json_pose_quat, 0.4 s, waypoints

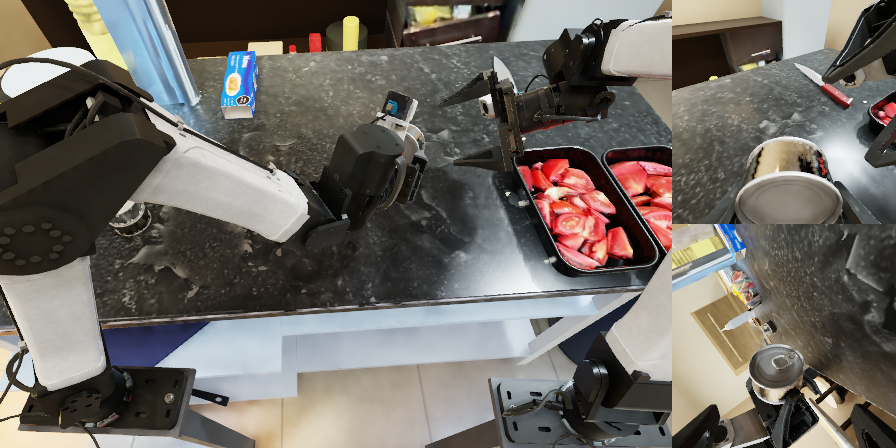R 375 -169 152, 6 90 -44, -46 -36 -81, 95. L 353 -84 136, 85 -43 -28, -46 -89 -2, 64. Camera -80 -1 562, 56 3 -83, 3 -100 -1
{"right": {"position": [0.375, -0.169, 0.152], "rotation": [0.521, -0.820, 0.215, 0.101], "gripper": 0.095}, "left": {"position": [0.353, -0.084, 0.136], "rotation": [0.134, 0.778, -0.194, 0.583], "gripper": 0.064}}

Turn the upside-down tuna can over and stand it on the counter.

{"right": {"position": [0.374, -0.165, 0.163], "rotation": [0.536, -0.812, 0.207, 0.101]}, "left": {"position": [0.353, -0.085, 0.138], "rotation": [0.136, 0.777, -0.193, 0.584], "gripper": 0.023}}
